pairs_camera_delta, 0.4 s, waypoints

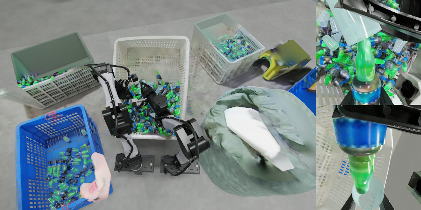R -82 -113 924, -51 -78 36, -26 -26 -93, 28. L -158 -58 932, 50 30 82, 43 73 -53, 30. Camera 1304, 2 -50 -87

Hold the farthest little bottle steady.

R: position x=-15 y=+25 z=+8 rotation rx=+1.5 ry=+3.3 rz=+9.5 grip=-28 | L: position x=+0 y=+1 z=+1 rotation rx=+0.2 ry=+0.1 rz=+0.4 grip=-30
